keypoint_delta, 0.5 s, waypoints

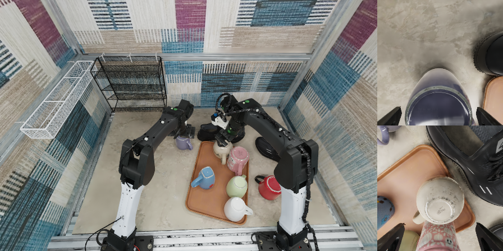R 173 661 454, -11 99 12, 74 0 67, 92. L -43 711 517, 6 95 29, 99 -2 -15, 92. Camera 799, -1 77 63, 100 1 0

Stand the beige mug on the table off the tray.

R498551503495499500502498506 L497432489501500510491494509
